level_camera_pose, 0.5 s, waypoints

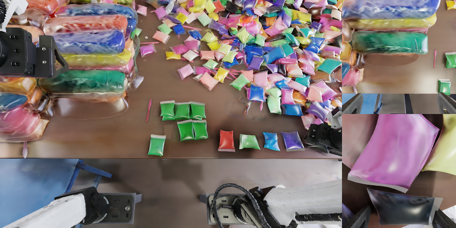R 503 536 135, 12 99 5, 89 -8 -46, 76. L -263 243 221, -2 88 47, 100 2 0, 94. Camera 552, 0 90 43, 100 0 0
R626634284512599505589492454076 L434561305498588547600502500094

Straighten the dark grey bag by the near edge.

R625619284507600502589495456077
